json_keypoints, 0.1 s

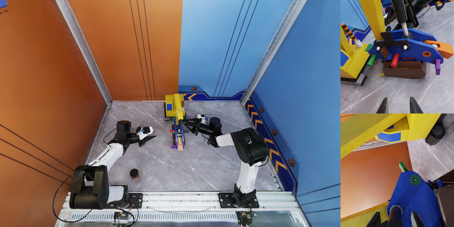R 415 -52 143, 47 88 -9, -18 0 -98, 36. L 312 154 168, 40 -85 -34, -90 -30 -31, 27. Camera -128 55 874, 65 0 -76, 0 -100 0
{"right": {"points": [358.6, -157.3, 154.2, 420.3, -52.0, 170.9, 410.3, -52.2, 115.9]}, "left": {"points": [264.1, 256.4, 208.6, 290.7, 147.0, 160.8, 333.0, 161.1, 175.2]}}

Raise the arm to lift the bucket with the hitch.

{"right": {"points": [360.0, -153.2, 154.0, 422.0, -48.2, 172.1, 412.3, -48.0, 116.8]}, "left": {"points": [237.1, 278.3, 209.4, 256.4, 163.0, 173.2, 300.6, 179.9, 174.0]}}
